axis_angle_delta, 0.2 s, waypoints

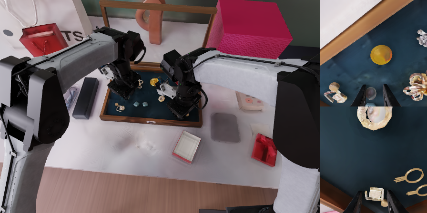R 339 -104 21, -1 0 -100, 69 -73 0, 39. L 424 90 20, 0 0 -100, 77 -64 0, 27. Camera 55 -1 553, 51 -5 -86, -5 -100 3

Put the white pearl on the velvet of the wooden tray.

right position: 0.0 -0.1 0.0; rotation: 0.28 -0.31 0.91 1.0; gripper: 3.8
left position: -0.2 0.0 2.8; rotation: -0.12 0.99 0.02 0.4; gripper: 2.8
